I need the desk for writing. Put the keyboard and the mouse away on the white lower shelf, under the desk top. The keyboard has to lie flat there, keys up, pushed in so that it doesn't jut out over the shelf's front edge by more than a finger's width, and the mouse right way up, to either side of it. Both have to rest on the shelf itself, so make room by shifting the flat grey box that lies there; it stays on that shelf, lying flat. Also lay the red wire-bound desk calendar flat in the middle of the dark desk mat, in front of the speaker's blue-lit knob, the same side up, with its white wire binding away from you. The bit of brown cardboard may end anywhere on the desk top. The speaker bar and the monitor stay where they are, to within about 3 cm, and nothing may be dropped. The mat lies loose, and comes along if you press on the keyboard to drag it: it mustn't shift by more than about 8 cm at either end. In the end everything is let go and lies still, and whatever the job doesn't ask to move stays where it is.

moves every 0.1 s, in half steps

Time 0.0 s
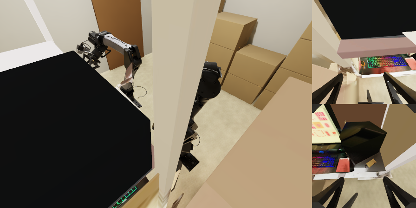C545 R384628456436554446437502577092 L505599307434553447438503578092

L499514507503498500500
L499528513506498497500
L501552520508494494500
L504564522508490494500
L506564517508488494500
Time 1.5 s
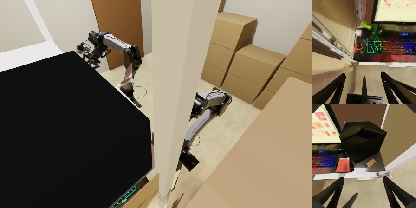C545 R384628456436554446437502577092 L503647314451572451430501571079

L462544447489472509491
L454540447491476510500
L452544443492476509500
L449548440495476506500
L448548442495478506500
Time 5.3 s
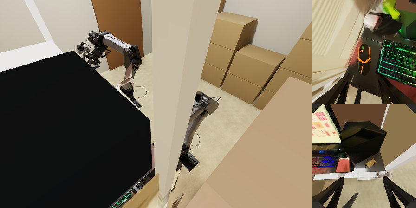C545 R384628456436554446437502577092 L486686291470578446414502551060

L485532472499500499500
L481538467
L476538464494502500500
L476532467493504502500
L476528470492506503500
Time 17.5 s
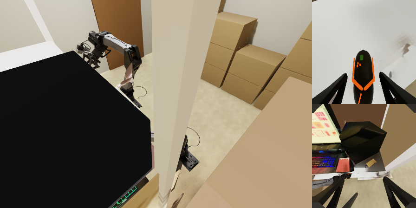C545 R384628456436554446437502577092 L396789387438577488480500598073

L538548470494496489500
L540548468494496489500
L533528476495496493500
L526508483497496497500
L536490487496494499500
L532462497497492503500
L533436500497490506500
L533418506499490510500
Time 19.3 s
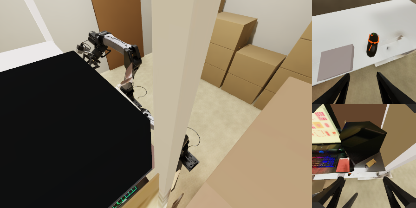C545 R384628456436554446437502577092 L426777390433567469459501591061

L553500456488474513495
L559502453485474511500
L559504456485478508500
L559508453485480505500
L557510449482482502500
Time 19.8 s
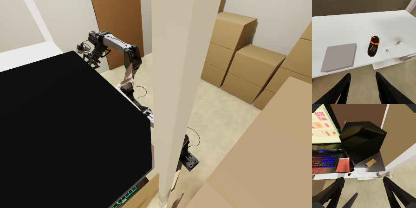C545 R384628456436554446437502577092 L430776391430562464451496587057

L557512446480482501500
L558512448480482501500
L560512449480484501500
L554514449480486498500
L548514447480488495500
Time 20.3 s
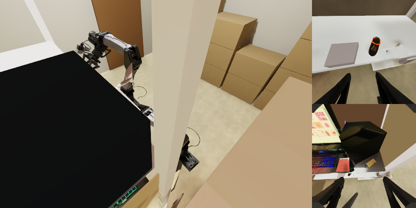C545 R384628456436554446437502577092 L432775392430559460447494584057

L545516444480490495500
L543516444478492494500
L541516446480492495500
L541516446478492494500
L543516447480492492500
L543516447480492492500
L541516448481494494500
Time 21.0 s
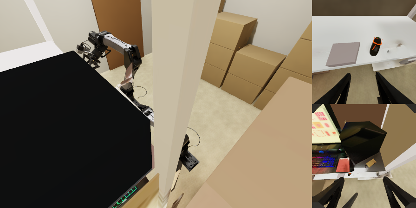C545 R384628456436554446437502577092 L433775391430559459446494584057

L539516449480494495500
L540516450480494495500
L541516448480494492500
L541516448480494492500
L540516450480494492500
L541516448480494492500
L540516450480494492500
L540516450481494494500
L540516450481494494500
L540516450480494492500
L540516450480494492500
L540516450480494492500
L540516450481494494500
L539516449480494495500
L539516449481494494500
L540516450480494492500
L541522440478492494500
L542526433477490495500
L544540413474484498500
L546554396472478501500
L549566380470474503500
L548568370469472504500
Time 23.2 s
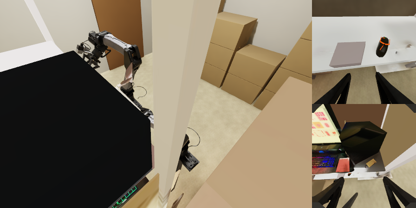C545 R384628456436554446437502577092 L434780385432556453441497581057

L532554372470476503500
L517544383472482501500
L495532395477488498500
L479526408483494495500
L472524412485496492500
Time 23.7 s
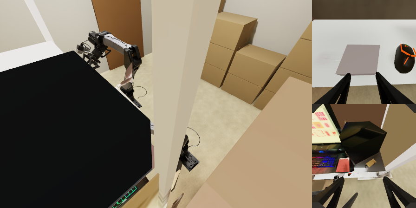C545 R384628456436554446437502577092 L428785370435551444434499575057

L469526415485498489500
L473532419487500488500
L476536422488502486500
L478540423489502485500
L479544425491502483500
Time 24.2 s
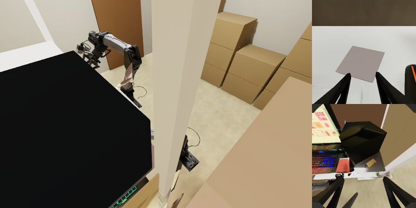C545 R384628456436554446437502577092 L413784359435549442433499574057

L482548424491502481500
L487554426489502476500
L489556428489502476500
L492560431490502475500
L508562440492502473500
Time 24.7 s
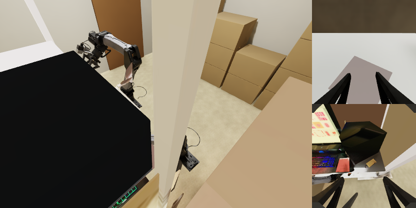C545 R384628456436554446437502577092 L398783349434548442433499574057

L522564449492502473500
L540544480493502480500
L550524508497500489500
L576514523498500487500
L584494536498500490500
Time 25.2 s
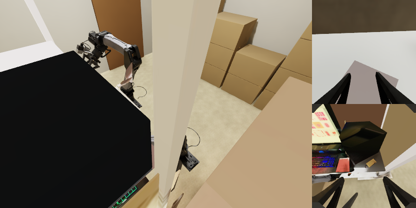C545 R384628456436554446437502577092 L400783348436551443435503576057

L591484548500502492500
L584476550503502497500
L568470538
L554464527505496507500
L546466520503494508500
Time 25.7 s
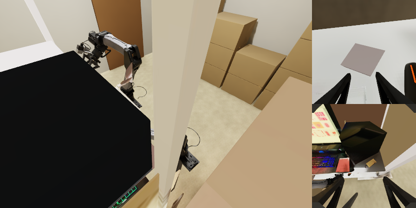C545 R384628456436554446437502577092 L413781358435556448440505580057

L546470515502494504500
L542476511500494503500
L540480504499492504500
L535484497497492503500
L534486493497492503500
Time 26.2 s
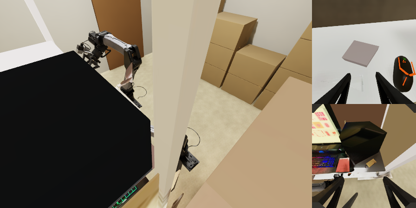C545 R384628456436554446437502577092 L418777364434557451442502581057

L533486490496492502500
L532484491496492502500
L531482493496492502500
L531482493494494503500
L529486489493492502500
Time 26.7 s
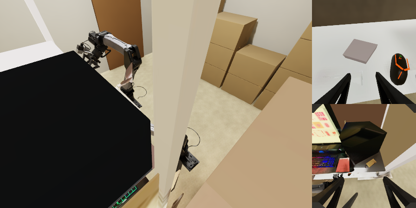C545 R384628456436554446437502577092 L420776367434558453442501582057

L526490483493492502500
L523492480493492502500
L523492478492492500500
L520492478492492500500
L520492478492492500500
L520492478492492500500
L520492478492492500500
L520492478492492500500
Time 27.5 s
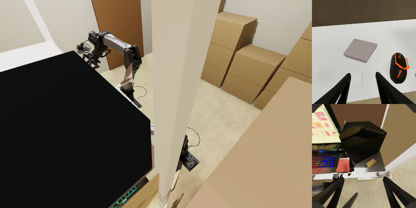C545 R384628456436554446437502577092 L421776366434558452442501581057

L519492482493492502500
L512494487496494502500
L505496494
L503496497
L504496498
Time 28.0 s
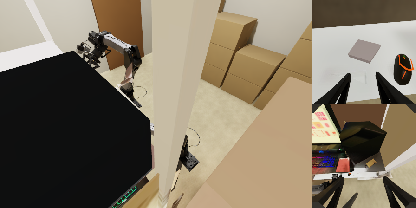C545 R384628456436554446437502577092 L423775364435556449440503580057

L504498498
L504498498
L504500498
L504500498
L504500498
hold
L504500498
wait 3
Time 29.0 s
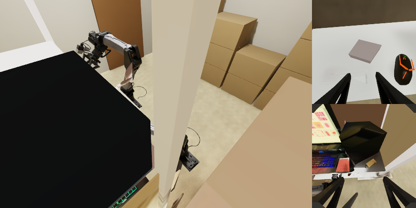C545 R384628456436554446437502577092 L423775364435556448439503579057

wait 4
L499510499
L496518496
L491538489497498503495
L485560484494498503495
L492586471493498502495
L509610457488498495500
L513610444488498486500
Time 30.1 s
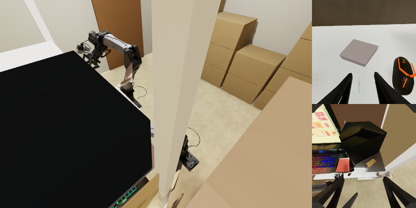C545 R384628456436554446437502577092 L417782365432552448439499579051

L503598443489500485500
L486570444492502485500
L475554447495504485500
L472550448496504483500
L473552449498506482500
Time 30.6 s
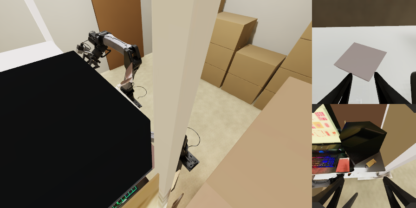C545 R384628456436554446437502577092 L407786356433549444436499576051

L479558451498506482500
L489562455498508479500
L498562463498508479500
L507562469498508479500
L510562474499508480500
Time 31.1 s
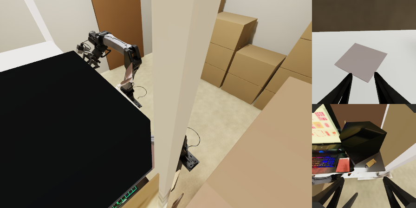C545 R384628456436554446437502577092 L398785350434549443435501576051

L514562475501508482500
L516562477501508482500
L519562476501508482500
L523562480502508483500
L523560480502508483500
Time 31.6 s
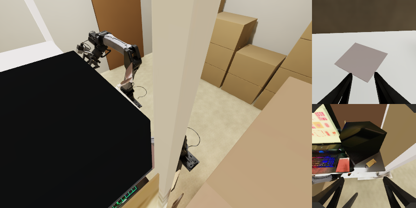C545 R384628456436554446437502577092 L395786348434549443435501576051

L522560479502506483500
L520560481502506483500
L525560482502506483500
L532560486502508483500
L532560489501508484500
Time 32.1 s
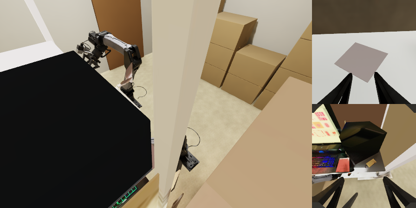C545 R384628456436554446437502577092 L394786347435550443435502576051

L533560490501508484500
L533560490502506486500
L532558489502506486500
L532558489502506486500
L532558489502506486500
L532558489502506486500
L532558489502506486500
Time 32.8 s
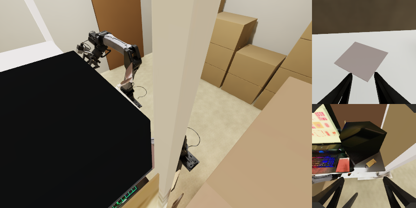C545 R384628456436554446437502577092 L394787346435551443436502576051

L532554489502506486500
L528542490501504487500
L500500500500500500500
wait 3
L504498504
L510496509
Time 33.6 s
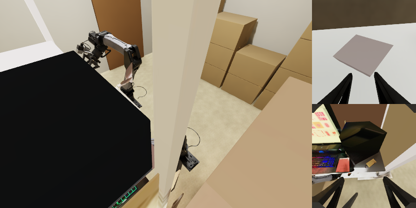C545 R384628456436554446437502577092 L397791346436553444437504577051

L525488523
L540480536501500501500
L553470548503500500500
L557458565
L540456560505502507500
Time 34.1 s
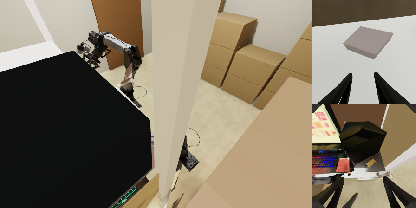C545 R384628456436554446437502577092 L408790351438556445438508578051

L531444561505502510500
L527430557508500512500
L525422558508500512500
L522410566509500517500
L517402567511500521500
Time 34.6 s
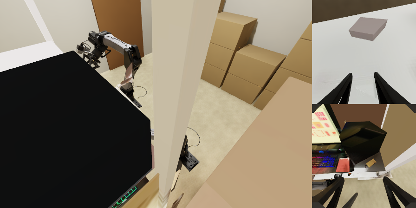C545 R384628456436554446437502577092 L422787359440561449442511581051

L521400563511500521500
L527404557511502518505
L532406554512502516505
L536408552512504514500
L515424543512500516500
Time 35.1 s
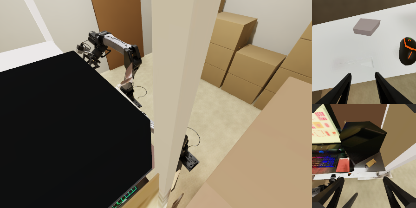C545 R384628456436554446437502577092 L434777366440564453446511583055

L513424545513504515500
L522424547515506511500
L539416549517510505500
L521430549516508506500
L515426552519510506506
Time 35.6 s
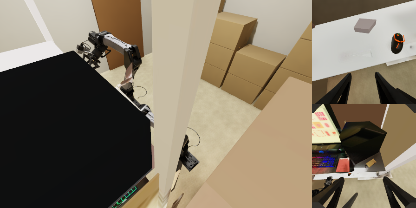C545 R384628456436554446437502577092 L444768370439567458451510587055

L522424550519512503506
L539414549518516498500
L523430546516512501500
L519428547516512501500
L525422541514514497500
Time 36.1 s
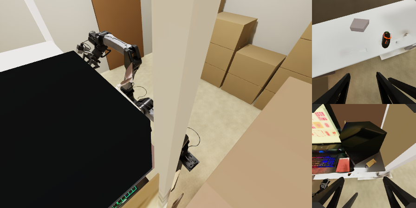C545 R384628456436554446437502577092 L451757376439573469459505591060

R501500499 L543410536512518490500
L531428531510514492500
R505508488501498499500 L528430528508516491505
R509514478504498496500 L536428522506518487505
R513520471505496494500 L547416516503522484500
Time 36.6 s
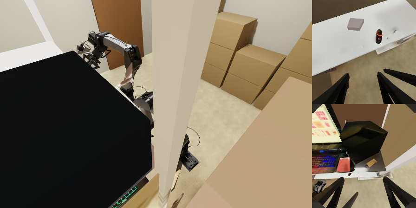C545 R384628455436555446436502577092 L456746380441578477467502594065

R521532457508496491500 L547406513503526484500
R527540449511496488500 L547408510503526484500
R529544450511496488500 L550420502502526483500
R529548453512500490500 L551426492499524483505
R529554456515502489500 L553428483499526483505
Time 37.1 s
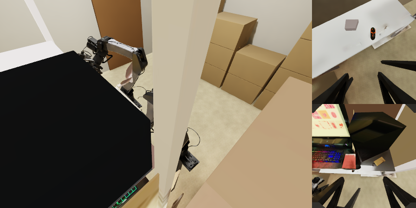C545 R391636442445562443430503571092 L464727381446583489481501598068

R526554462515502492500 L550434478499522483500
R525552466515506495500 L545434468499522486500
R521556468514508497500 L542434457499520486500
R518554471513508498500 L545444454497518486500
R512548475510512501500 L539444449498516487505
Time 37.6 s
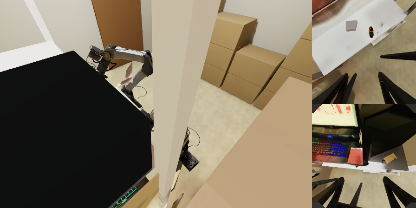C545 R400647432452569445426503567092 L468713375449586495490500600070

R503546476509514502500 L536448443497514489505
R502546474507514504500 L535450437497512489500
R493540472503516506500 L532452435497510492500
R486532471499518507500 L529454432497508492500
R480528466496520507500 L528456428497506492500
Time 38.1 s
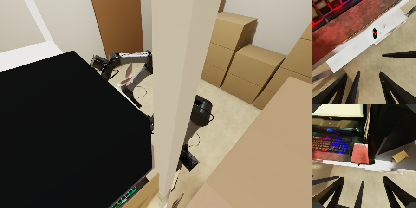C545 R406658423456572447425503566092 L470702361451587495490500600073

R475512477496520507500 L526472453497506492500
R470508470495520506500 L519470458498504496505
R466504461492518506500 L510462453500502500505
R473512443490514502500 L501446439500496506500
R471510460492516503500 L495450458500500508500
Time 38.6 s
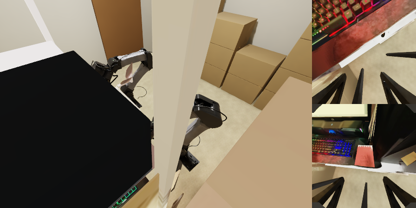C545 R406662414458572445426508567092 L473697348455589490484503599078

R467508456492518500500 L492450461500500508500
R466504448492516500500 L494450454502496507500
R468506431491514498500 L493442437502490510500
R469500448492512500500 L490448458501496511500
R468496446490514502500 L491452459503496511506
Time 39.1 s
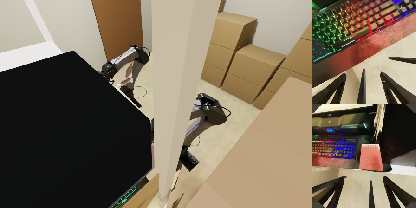C545 R406669405464577447428514568092 L473691336455588485476504597078

R467490438489514503500 L491456451505492513506
R469494421490510502500 L488448433506484514500
R469498415492512500500 L482450427506480517500
R465492411490512502500 L477454427509480517500
R466490412489512503500 L477466433511482515500
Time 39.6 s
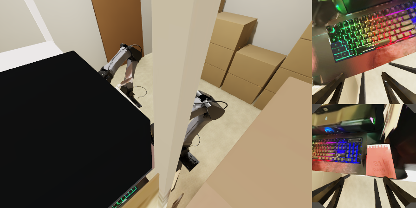C545 R405676392472581449431519570092 L473686320456588481459499591083

R469498412490512502500 L473476432514482518506
R473506411492512500500 L466480431514480521506
R475508418493512502500 L459480435514482523500
R477506425492512503500 L453476441510484525500
R477502436492510506500 L454474450507488528500
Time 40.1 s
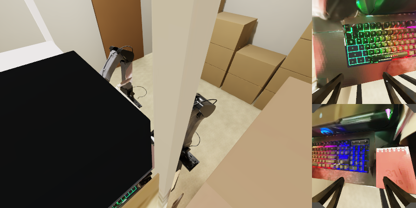C545 R405683381477584452434523571092 L473688307458589483445490583089

R479498443490510508500 L457474455506488527500
R479496449492510509500 L461476459504490525500
R479492454492508509500 L462474465503492524500
R478488459492508509500 L462470471501494523500
R477488463492508509500 L463470475500494521500
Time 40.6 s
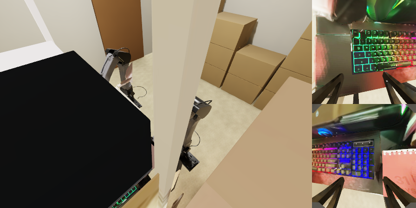C545 R406687374479585452436525572092 L472690301456588484439483577089

R480490466493506510500 L465470476500496521500
R483492465495506509500 L468474476498494520500
R483492465495506509500 L469474475498494520500
R481490467495506509500 L469474477498496520500
R480486471493506510500 L469470480497498519500
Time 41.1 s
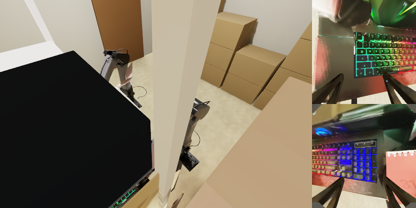C545 R406689372480586452436525573092 L471691298454588484436480574089

R479484476495506512500 L470468486497498519500
R479482478495506512500 L470468489495500517500
R479482478495506512500 L471468490497500516500
R481484480495506512500 L471470490497500516500
R481484480495504512500 L474470490497500516500
